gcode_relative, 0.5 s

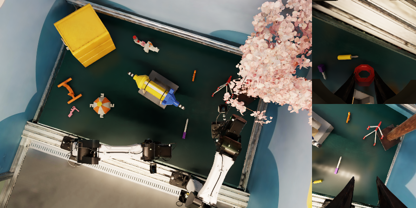R 327 -335 218, 42 4 -91, 35 -93 13, 48. L 120 -68 63, 6 -6 -100, -38 92 -7, 41. Camera 173 -67 1404, 12 4 -99, 30 -95 0

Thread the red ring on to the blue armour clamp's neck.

T1 G91 G1 X0.0 Y0.0 Z0.0 A0.0 B0.0 C0.0 S48.8
T2 G91 G1 X47.9 Y-41.6 Z13.1 A-5.8 B-6.6 C9.9 S0.0
